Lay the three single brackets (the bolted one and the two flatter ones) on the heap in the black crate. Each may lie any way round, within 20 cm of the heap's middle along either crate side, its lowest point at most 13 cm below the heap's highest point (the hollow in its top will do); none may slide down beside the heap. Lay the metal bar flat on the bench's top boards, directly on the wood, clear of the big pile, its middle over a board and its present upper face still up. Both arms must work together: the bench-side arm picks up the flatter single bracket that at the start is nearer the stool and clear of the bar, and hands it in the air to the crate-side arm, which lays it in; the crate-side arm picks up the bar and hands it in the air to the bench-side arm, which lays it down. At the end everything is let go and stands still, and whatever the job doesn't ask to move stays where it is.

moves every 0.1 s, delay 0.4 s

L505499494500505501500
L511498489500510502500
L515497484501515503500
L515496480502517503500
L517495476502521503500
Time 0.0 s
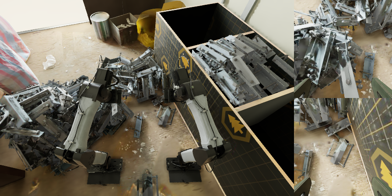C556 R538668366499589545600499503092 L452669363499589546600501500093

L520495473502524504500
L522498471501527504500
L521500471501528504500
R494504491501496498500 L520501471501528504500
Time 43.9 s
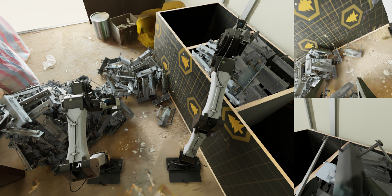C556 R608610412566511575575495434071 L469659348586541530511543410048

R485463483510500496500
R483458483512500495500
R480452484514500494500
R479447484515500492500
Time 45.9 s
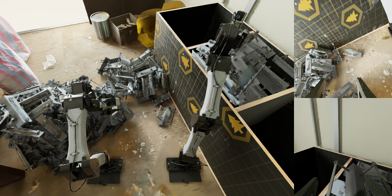C556 R601594411565491575575500434071 L469659348586542530511543410048

R501507505
R501506505
R501506505
R501506505
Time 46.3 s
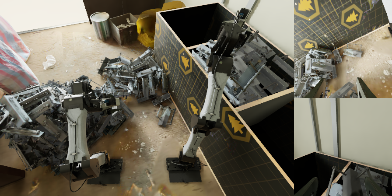C556 R601589407566487574575502434071 L469659348586542530511543410048

R501504504
R502504504
R501504504
R501504504
R492508499497501500500
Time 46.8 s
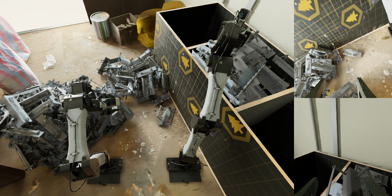C556 R601589407566488574575502434071 L469659348586542530511543410048

R483512494494501501500
R473514487492501501500
R469508475493502500500
R469505466494503499500
R470507464494504499500
R471513467493504499500
R472518470491504499500
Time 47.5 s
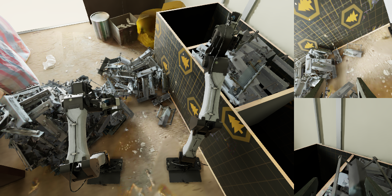C556 R593597409564496577577497436071 L469659348586542530511542410048

R473521472491504499500
R473521472492504499500
R474520471494504500500
R475519470495505500500
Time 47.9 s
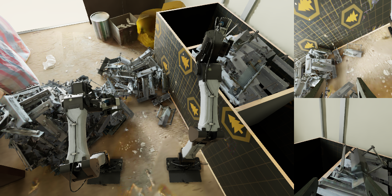C556 R583599400564500577577494436071 L469659348586542530511542410048

R476519471496505501500
R476521471497505501500
R477522472498505501500
R478523472498505501500
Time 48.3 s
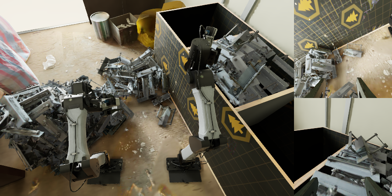C556 R571607394563508577577486438071 L469659348586542530511542410048

R480524472499505502500
R481525473500505502500
R483527475501505503500
R485529476502505503500
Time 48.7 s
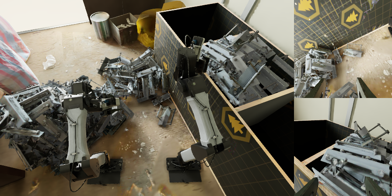C556 R559616386563513577578481440071 L469659348586542530511542410048

R488531478503504504500
R489532480503503504500
R491532480503503505500
R492533481503502505500
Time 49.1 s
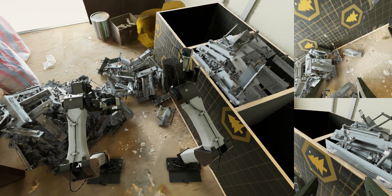C556 R551624381563516576578478441071 L469659348586542530511542410048

R493533482503501507505
R493534482502501507505
R493534483502500508500
R492536486502500509500
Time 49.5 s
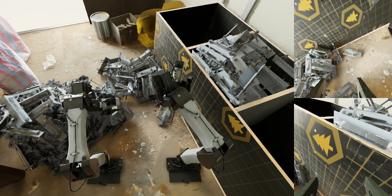C556 R546637375562520576578476442071 L469659348586542530511542410048

R491537487501499509500
R490538487499499509500
R490540487498499510500
R489541489498499510500
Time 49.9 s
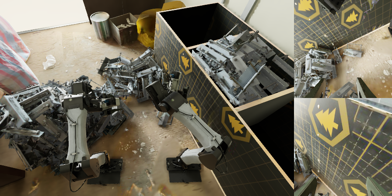C556 R542651370560527575580477444075 L469659348586542530511542410048

R488542490497498510500
R488542490496498509500
R488542490496498510500
R488542490496498510500
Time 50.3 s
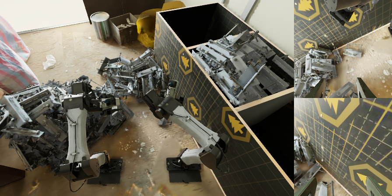C556 R539664367556534575582480447075 L469659348586542530511542410048

R488543490495498509500
R488542490495498509500
R488542489495498509500
R488543489494497508500
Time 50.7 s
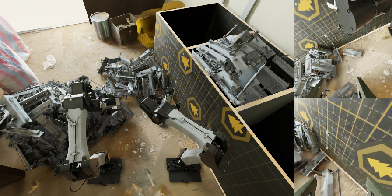C556 R535678364551544574585484450075 L469659348586542530511542410048

R489544488493497508500
R490545487493497507500
R491545487493497507500
R491545486492497507500
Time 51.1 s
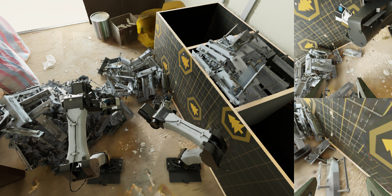C556 R531690362546552572587489453075 L469659348586542530511542410048

R492545486492497507500
R493543487492497506500
R496533489494497503500
R498529492495497502500
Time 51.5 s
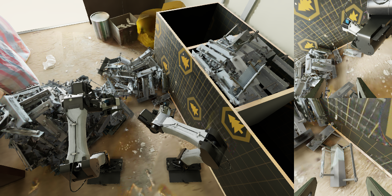C556 R528703358539561570590494456075 L469659348586542530511542410048

R499526494496497502500
R501525495496498500500
R503521495496498498500
R505517499497498497500
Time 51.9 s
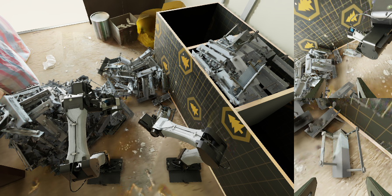C556 R525715356532568566591498458075 L469659348586542530511542410048

R507513502498498497500
R508512504498499497500
R509512504498499496500
R508512503499499496500
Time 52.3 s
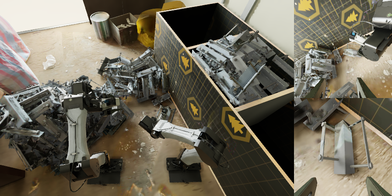C556 R524721355528571565592501460075 L469659348586542530511542410048

R508512503499498495500
R508510501499499495500
R508508500498499495500
R507507499499499496500
